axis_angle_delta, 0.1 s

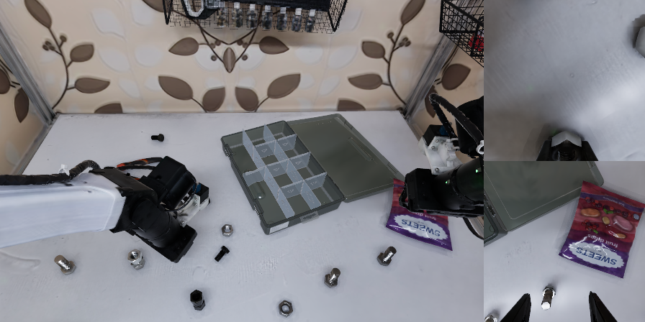R 296 -345 142, 40 -6 -91, -14 -99 0, 50. L 286 106 16, 18 -13 -97, -57 -82 1, 23. Camera 10 -13 571, 68 -2 -74, -3 -100 0

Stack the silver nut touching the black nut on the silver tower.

right position: 0.0 0.0 0.0; rotation: 0.65 0.74 0.16 0.1; gripper: 4.9
left position: 0.1 0.1 1.0; rotation: -0.48 -0.69 0.54 0.2; gripper: 1.1
